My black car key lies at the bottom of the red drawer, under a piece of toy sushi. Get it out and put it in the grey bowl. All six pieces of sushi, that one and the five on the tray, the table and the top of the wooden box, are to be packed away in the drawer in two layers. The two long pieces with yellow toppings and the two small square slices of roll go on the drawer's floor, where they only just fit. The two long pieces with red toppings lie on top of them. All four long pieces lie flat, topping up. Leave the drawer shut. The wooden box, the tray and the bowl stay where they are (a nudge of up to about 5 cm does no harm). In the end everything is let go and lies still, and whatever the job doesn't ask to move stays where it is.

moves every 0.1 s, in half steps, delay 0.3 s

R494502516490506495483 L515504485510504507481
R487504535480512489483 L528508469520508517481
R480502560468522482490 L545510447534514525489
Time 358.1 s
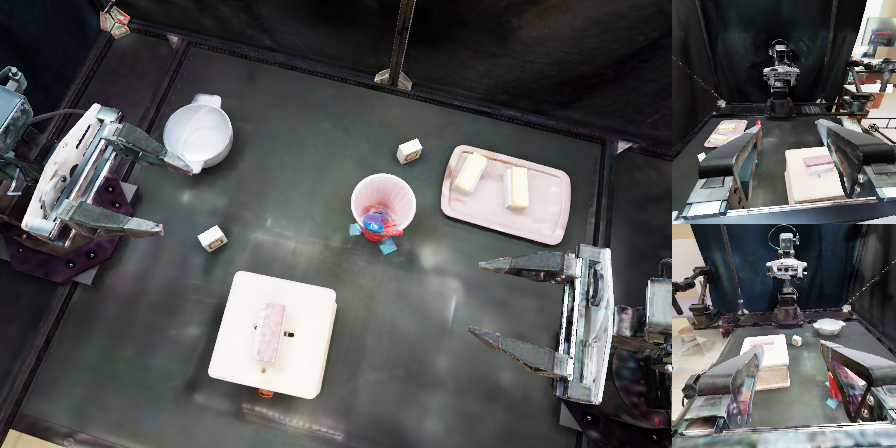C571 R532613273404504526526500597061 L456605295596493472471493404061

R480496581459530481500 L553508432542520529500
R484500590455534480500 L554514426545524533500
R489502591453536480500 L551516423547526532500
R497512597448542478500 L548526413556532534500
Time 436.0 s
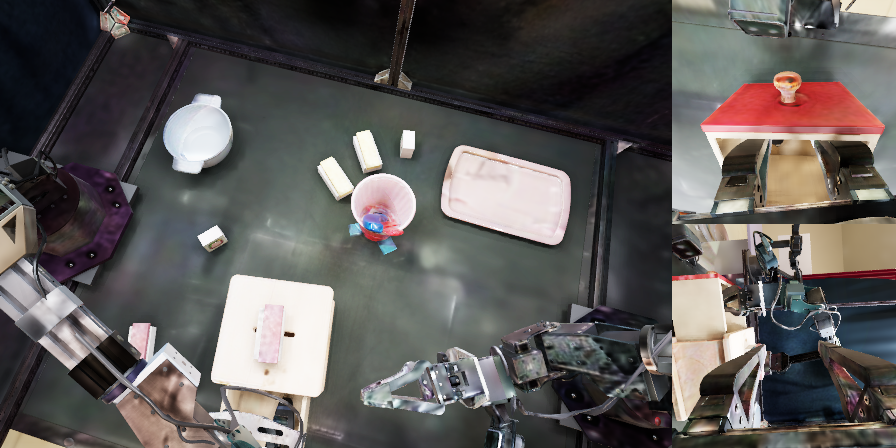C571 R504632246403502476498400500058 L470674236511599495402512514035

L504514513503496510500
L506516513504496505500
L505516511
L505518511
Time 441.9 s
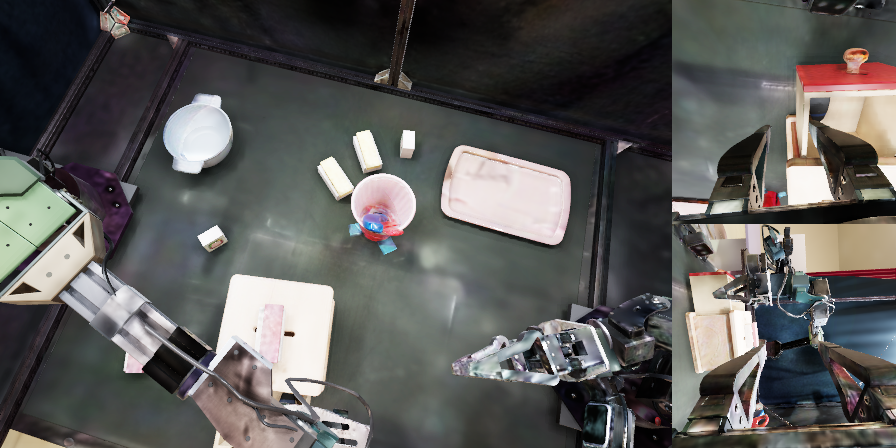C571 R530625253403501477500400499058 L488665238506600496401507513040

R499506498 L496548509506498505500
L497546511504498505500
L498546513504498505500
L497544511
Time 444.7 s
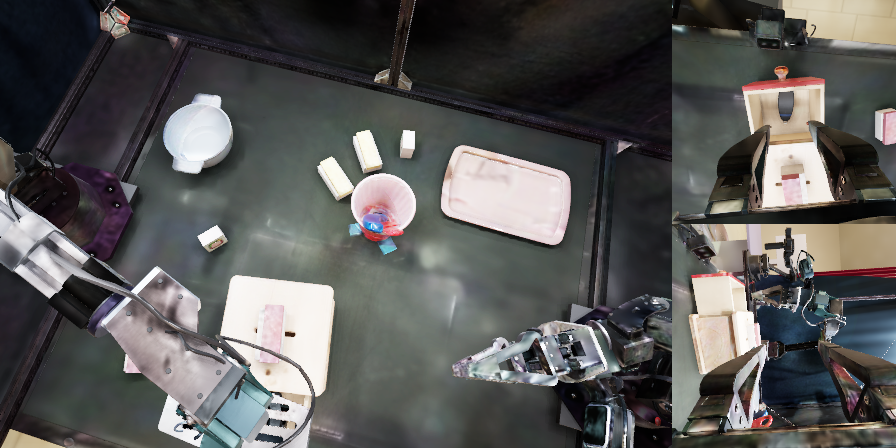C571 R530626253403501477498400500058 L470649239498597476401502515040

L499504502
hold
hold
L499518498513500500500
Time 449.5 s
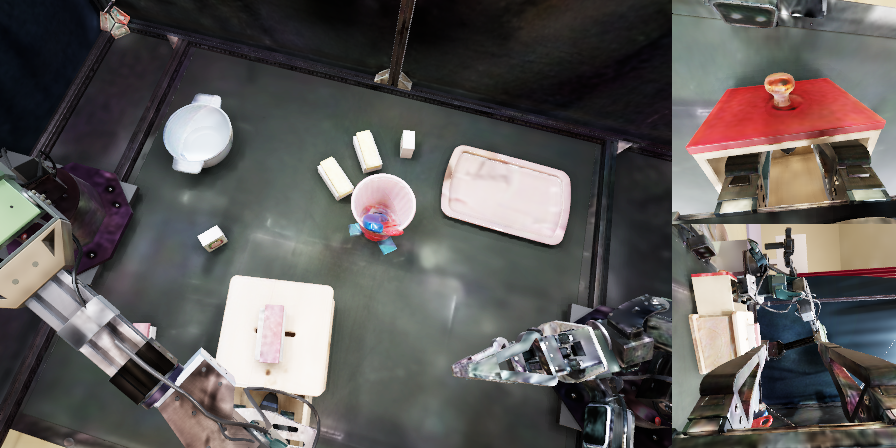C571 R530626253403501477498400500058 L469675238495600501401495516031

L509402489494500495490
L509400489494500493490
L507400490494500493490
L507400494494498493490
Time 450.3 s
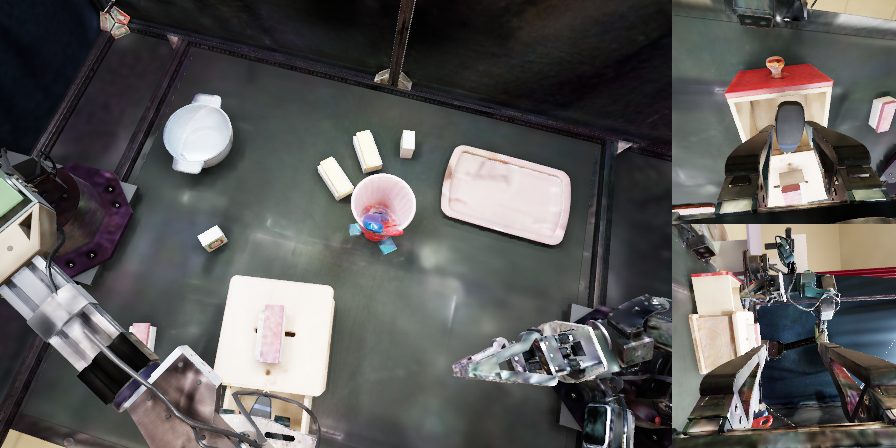C571 R530626253403501477498400500058 L469655238493600502401493515031

L469414623496454495490
L465444645496452495490
L462468655498452494490
L457486654499452496490
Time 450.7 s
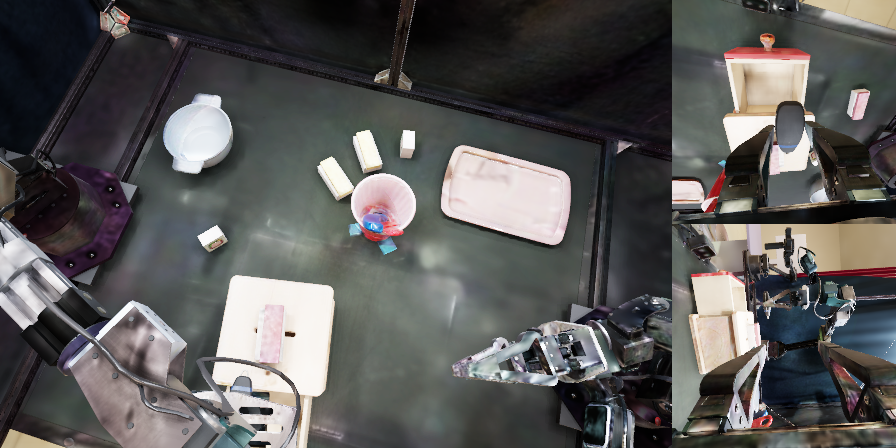C571 R530626253403501477498400500058 L465641247495600500400495501031

L455492653499452496490
L455494653499452496490
L455496653501452498490
L455506653501452498490
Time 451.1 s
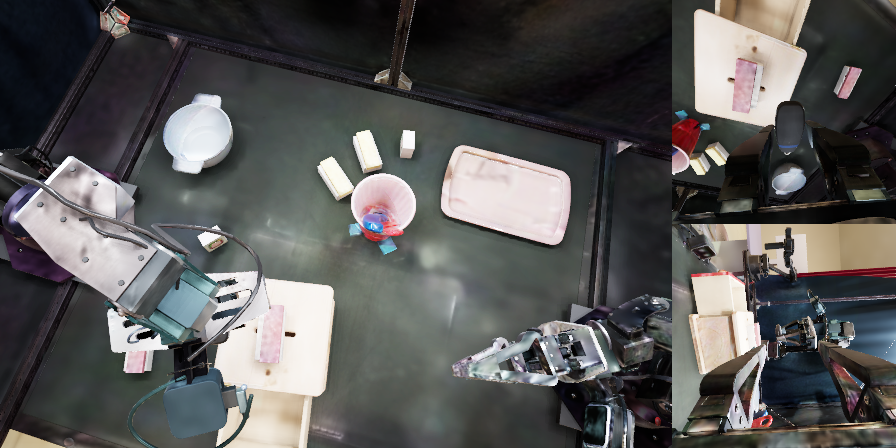C571 R530626253403501477498400500058 L458636273497600498404497472031

L455512653501452498490
L456526650501452498490
L456540648500452500490
L456554644502452499490
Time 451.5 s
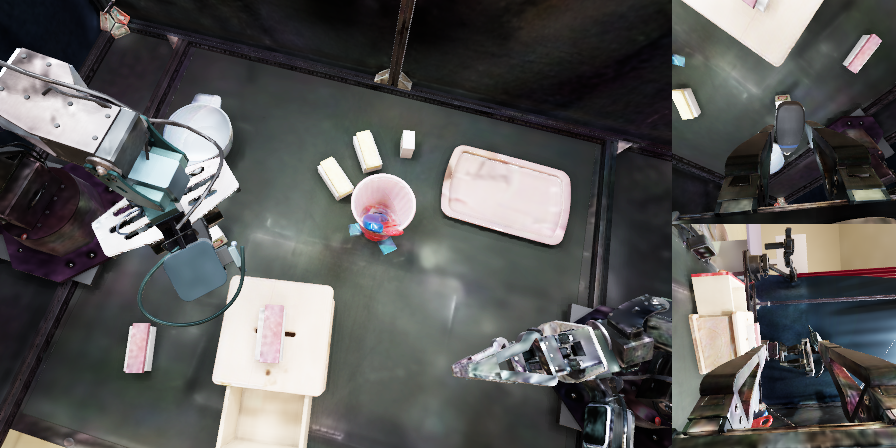C571 R530626253403501477498400500058 L450636300500600498416498445031

L457564639502452501490
L459568637502454501490
L457570638500454500490
L459568631500456500490
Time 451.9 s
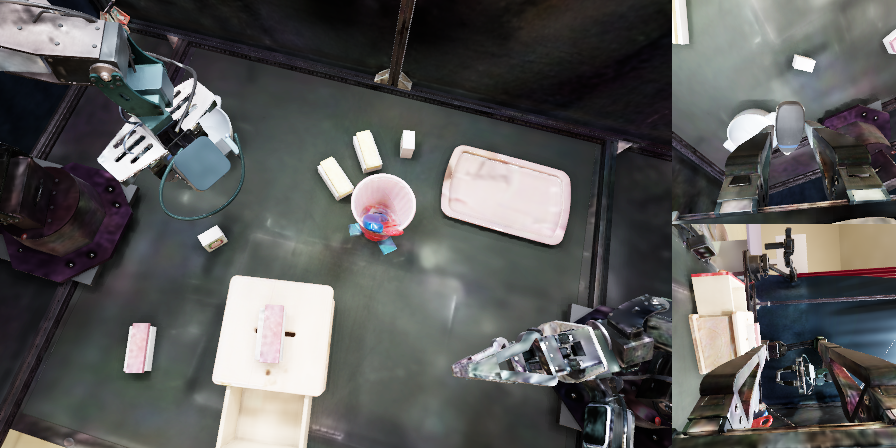C571 R530626253403501477498400500058 L442643325501600499436500423031

L460566622501460502490
L470552590501470502490
L478540567499478502490
L487526535499490502490
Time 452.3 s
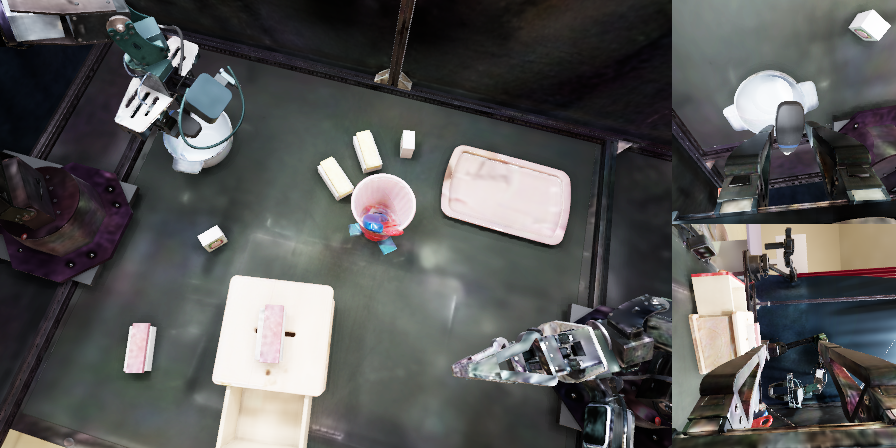C571 R530626253403501477498400500058 L436654349503600501460502408031

L494514516
L497508505
L499508502
L499508502
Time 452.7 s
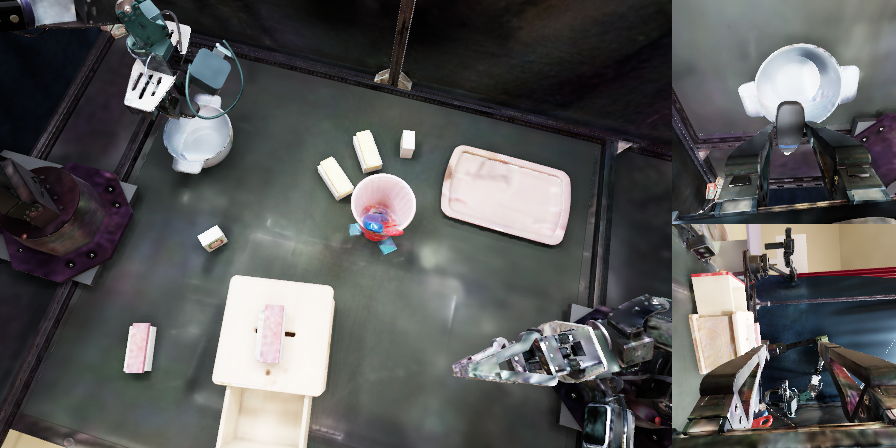C571 R530626253403501477498400500058 L432659360503600502471502404031

L499508502
L499504502
hold
hold
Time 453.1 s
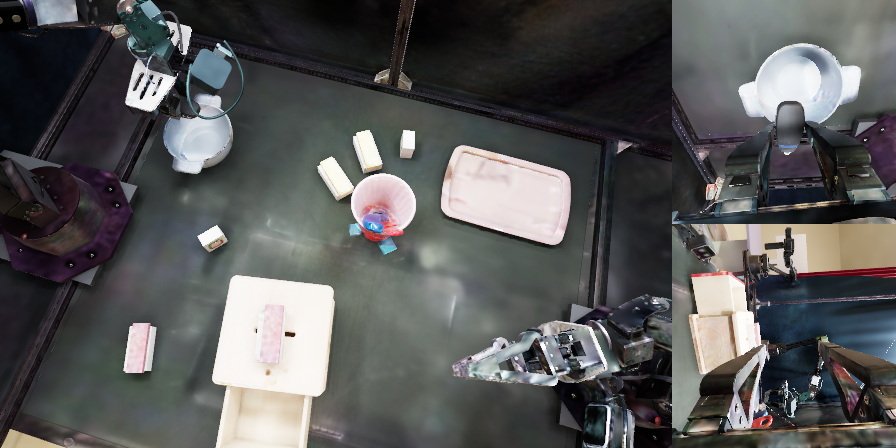C571 R530626253403501477498400500058 L432660360502600501471502404031

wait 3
L513512486
L526526474
L533552463
L533572457
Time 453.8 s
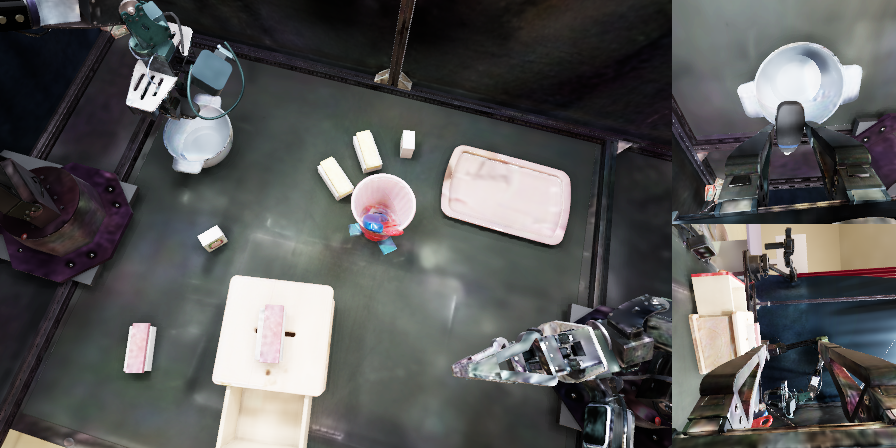C571 R530626253403501477498400500058 L432660360502600501471501404031

L520576469
L510570483
L502554491
L498544492
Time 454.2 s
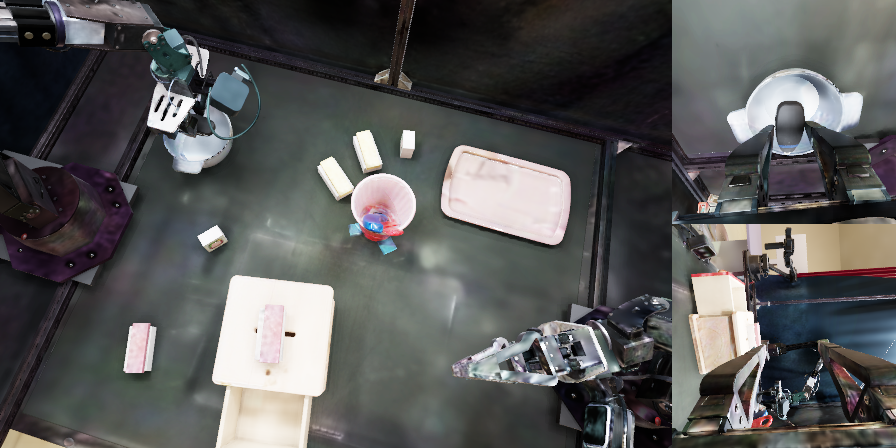C571 R530626253403501477498400500058 L438669355502600501472501404031

L498526492
L496512495
L496504495
L496502495
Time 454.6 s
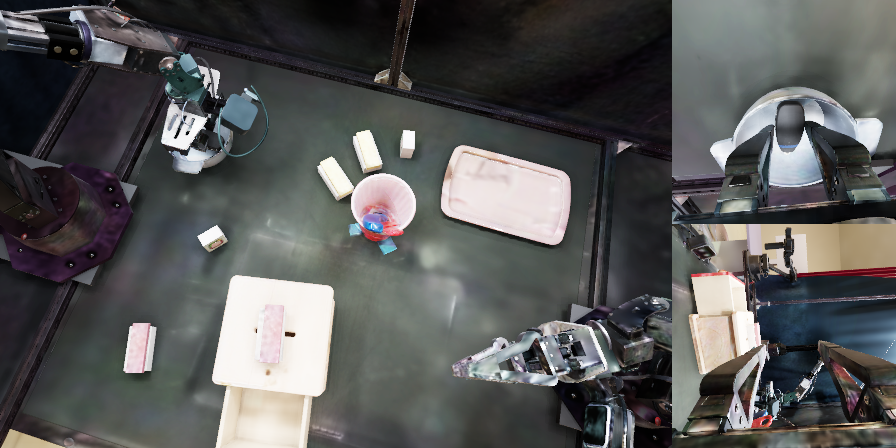C571 R530626253403501477498400500058 L439678354502600501471501404031

L496502495
L496502495
L499502496
L499500496
hold
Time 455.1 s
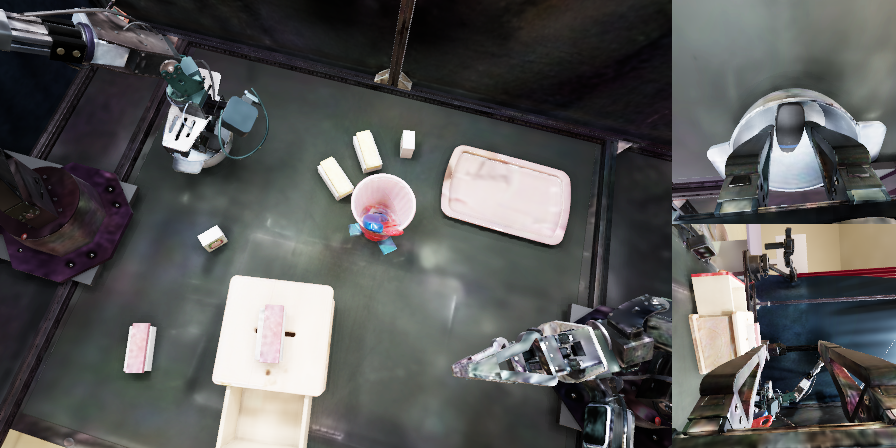C571 R530626253403501477498400500058 L438679354502600501471501404031

hold
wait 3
L502500499500500500514
L502500499500500500511
L500500500500500500507
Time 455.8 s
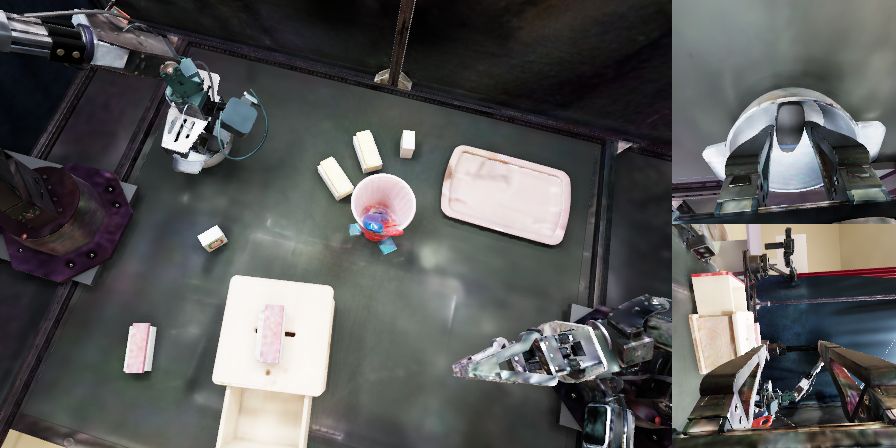C571 R530626253403501477498400500058 L438680354501600501472501404031

hold
hold
hold
L502478501
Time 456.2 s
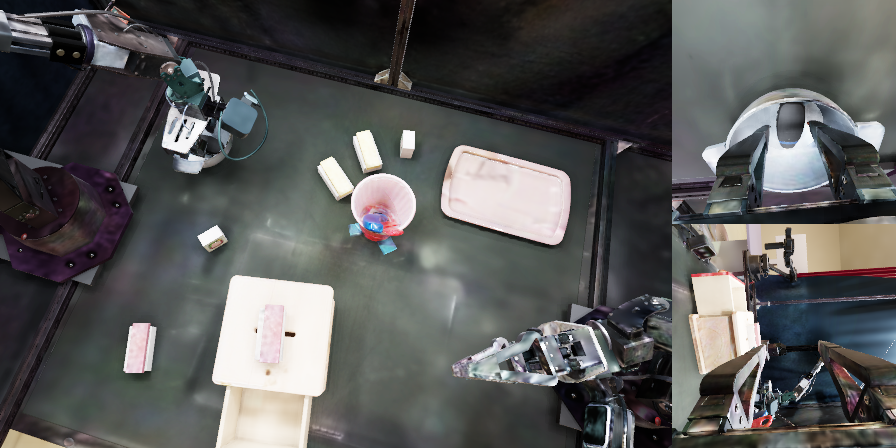C571 R530626253403501477498400500058 L438679354502600501472501404041

L501456502
L505422503
L509398504501498498500
L533408499501472498500
L553426495501448498500
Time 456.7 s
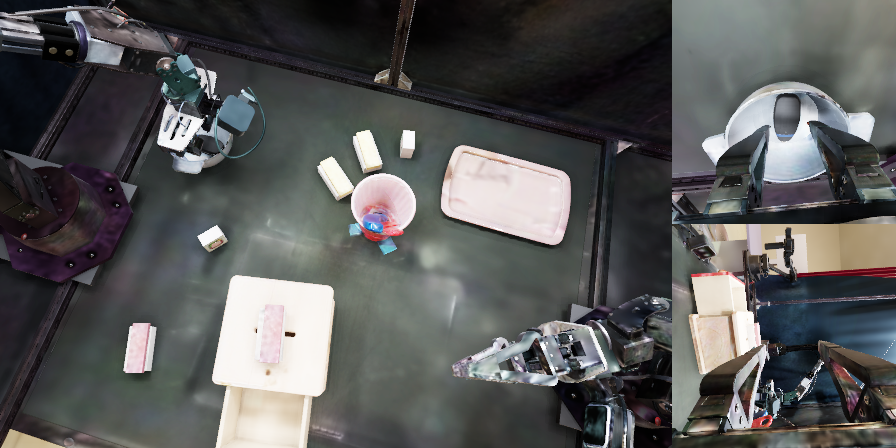C571 R530626253403501477498400500058 L437675353500600500472500404041

L572454490501430498500
L580470487499422498500
L584480488499418498500
L584482488499416498500
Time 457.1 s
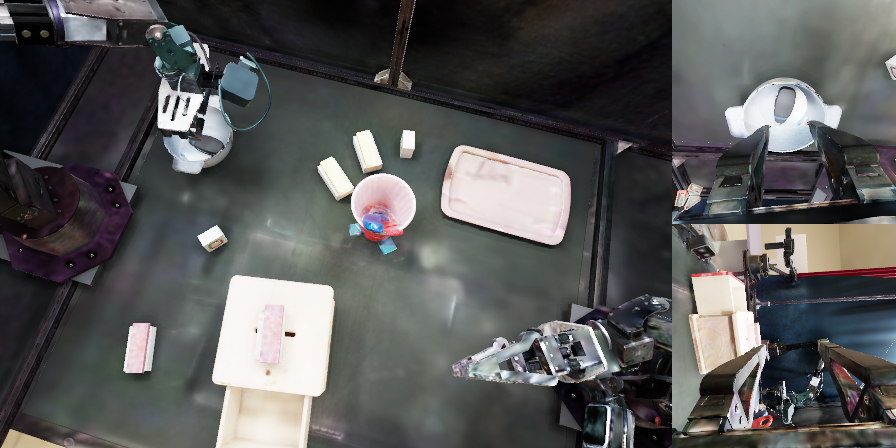C571 R530626253403501477498400500058 L442662352501600500494500400041

L584484488499416498500
L585484486499416498500
L587482485499416498500
L587480485500416500500
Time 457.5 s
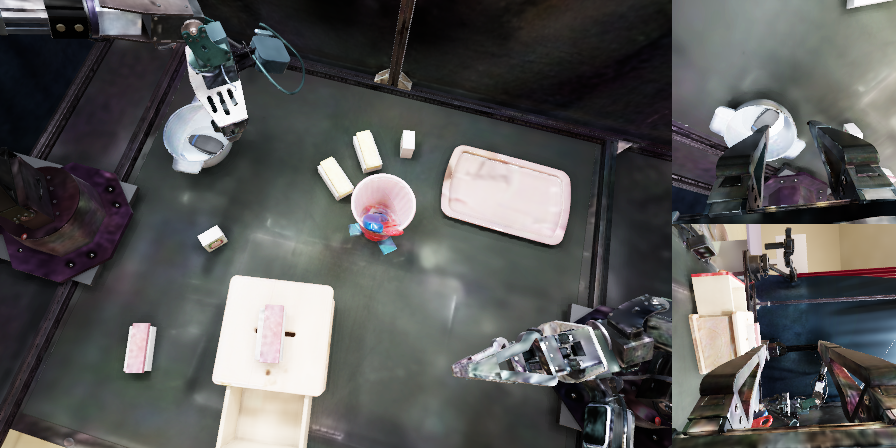C571 R530626253403501477498400500058 L456658349501600499547499412041

L588480487500416500500
L585480486500418500500
L585480486499418498500
L585480486499416498500
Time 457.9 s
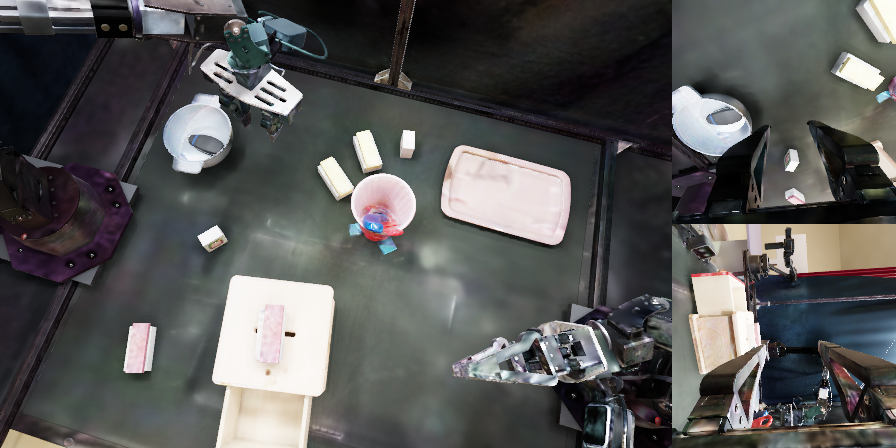C571 R530626253403501477498400500058 L471656347501600499587498451041

L583480486499418498500
L581480485498418501500
L571492486499432498500
L559504489499446498500
